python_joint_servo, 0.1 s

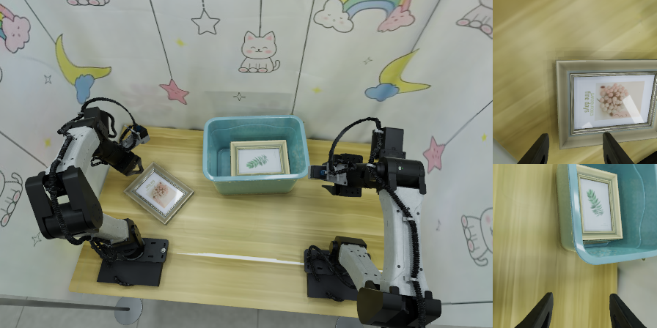R joints -4 54 64 -78 -31 -94, 184 -233 243, 34 50 -79, 92 0 40, 52. L joints 18 83 56 -61 15 49, 242 341 102, 12 -24 -96, -53 -83 14, 47. Camera -162 -40 955, 46 3 -89, 7 -100 1
right.servo_j([-0.064, 0.950, 1.115, -1.361, -0.548, -1.642])
right.gripper.move(0.052)
left.servo_j([0.307, 1.440, 0.977, -1.069, 0.265, 0.858])
left.gripper.move(0.047)

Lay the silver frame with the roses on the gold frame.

left.servo_j([0.346, 1.458, 0.959, -1.047, 0.282, 0.916])
left.gripper.move(0.048)
